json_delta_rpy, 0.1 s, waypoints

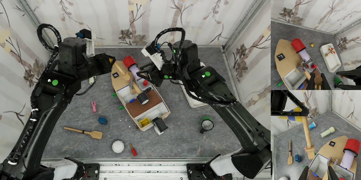R 348 11 328, 32 83 -45, 88 -44 -19, 30. L 375 124 365, 68 -53 -50, -20 -80 57, 11. Camera 2 36 858, 45 0 -89, 0 -100 0

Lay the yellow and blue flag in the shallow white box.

{"right": {"position": {"x": -1.7, "y": 19.4, "z": 23.5}, "rotation": {"roll": 3.3, "pitch": -5.6, "yaw": 5.4}, "grip": 0.31}, "left": {"position": {"x": 1.8, "y": 0.3, "z": -2.7}, "rotation": {"roll": 0.6, "pitch": 0.1, "yaw": 0.4}, "grip": 0.00}}
